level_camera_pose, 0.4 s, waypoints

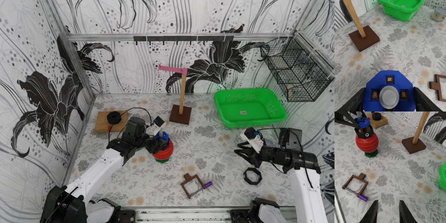R 292 679 355, -65 57 50, 61 1 79, 32. L -35 727 438, 62 61 50, 63 0 -78, 66. Camera 919, 0 78 63, 100 0 0
R573670339435557550561501579032 L491682359562561550563500422066

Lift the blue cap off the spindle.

L490662360562560551564500423060
